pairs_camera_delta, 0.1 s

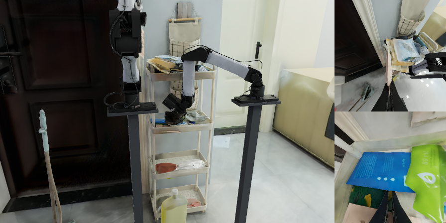R 10 69 1425, -33 43 84, 94 12 31, 9. L -126 -360 1096, 17 33 93, 98 3 -19, 4. Camera 574, 0 -94 -34

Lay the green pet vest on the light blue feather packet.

R: position x=+6 y=+5 z=-1 rotation rx=-0.1 ry=+0.5 rz=-1.8 grip=-9 | L: position x=+0 y=+0 z=+0 grip=-4
